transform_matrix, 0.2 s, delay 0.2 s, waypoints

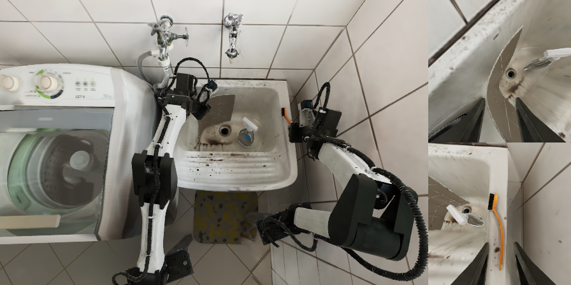R 308 -398 325, 57 -17 -81, -28 -96 1, 39. L 528 -99 298, 26 -52 -81, -92 -39 -5, 49. Camera 124 -1 1038, 30 -10 -95, -33 -95 0
right matrix: 0.776 -0.279 0.566 0.308 -0.222 -0.960 -0.169 -0.398 0.591 0.006 -0.807 0.325; gripper: 0.039
left matrix: 0.288 -0.921 0.263 0.528 -0.763 -0.386 -0.518 -0.099 0.578 -0.052 -0.814 0.298; gripper: 0.049

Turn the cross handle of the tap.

right matrix: 0.621 -0.323 0.714 0.329 -0.202 -0.946 -0.252 -0.373 0.757 0.012 -0.653 0.400; gripper: 0.040
left matrix: 0.266 -0.918 0.294 0.489 -0.752 -0.388 -0.533 -0.076 0.603 -0.080 -0.794 0.333; gripper: 0.050
